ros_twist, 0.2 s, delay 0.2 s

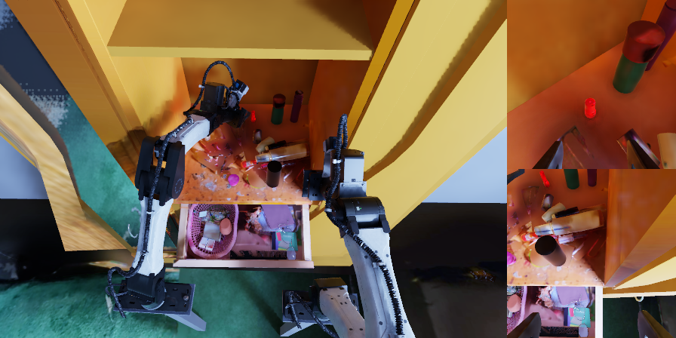R 272 -201 252, 72 7 -69, 7 -100 -3, 75. L 613 32 121, 68 -50 -54, -59 -81 0, 50. Camera -127 -37 895, 54 2 -84, 5 -100 2

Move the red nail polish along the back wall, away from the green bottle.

right_twist: {linear: {x: -0.017, y: -0.021, z: 0.009}, angular: {x: 0.00, y: 0.04, z: 0.02}}
right_gripper: {position: 0.075}
left_twist: {linear: {x: 0.019, y: -0.010, z: -0.015}, angular: {x: 0.00, y: 0.00, z: 0.00}}
left_gripper: {position: 0.049}
